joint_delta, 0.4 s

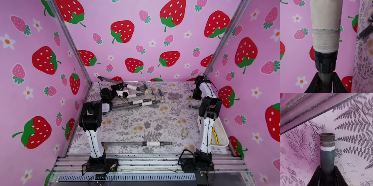R joints -13 146 132 -65 12 100, 521 -459 26, 16 -24 -96, -89 38 -25, 21. L joints -2 117 62 58 33 77, 545 197 190, 82 -57 2, -10 -18 -98, 21. Camera -133 45 894, 64 1 -77, -1 -100 -2

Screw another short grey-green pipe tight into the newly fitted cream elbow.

R498485516471494495479 L500500500500500500479
